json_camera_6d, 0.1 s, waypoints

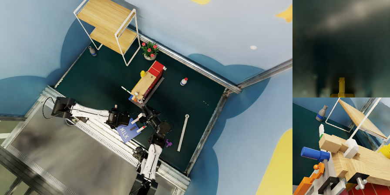R -8 58 814, -56 -77 29, 66 -63 -41, 19. L -241 178 973, -23 33 92, 51 84 -17, 41. Camera 1007, 1 -21 -98
{"right": {"position": [-0.008, 0.058, 0.814], "rotation": [-0.500, 0.037, -0.865, 0.659, -0.633, -0.408], "gripper": 0.019}, "left": {"position": [-0.241, 0.178, 0.973], "rotation": [0.827, -0.432, 0.359, 0.514, 0.840, -0.173], "gripper": 0.041}}

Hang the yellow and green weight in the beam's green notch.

{"right": {"position": [-0.008, 0.057, 0.813], "rotation": [-0.508, 0.038, -0.861, 0.656, -0.630, -0.415], "gripper": 0.019}, "left": {"position": [-0.241, 0.178, 0.972], "rotation": [0.831, -0.434, 0.349, 0.514, 0.838, -0.183], "gripper": 0.021}}
